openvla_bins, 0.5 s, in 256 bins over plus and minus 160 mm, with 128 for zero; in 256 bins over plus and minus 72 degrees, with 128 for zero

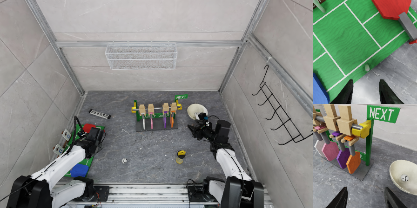R 211 115 843, -54 -37 76, 82 -45 36, 58. L -370 263 861, -35 28 89, 70 -55 45, 41. Camera 890, 0 -64 -77

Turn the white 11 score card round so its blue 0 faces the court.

128 128 128 128 128 128 159 126 127 137 128 128 128 109
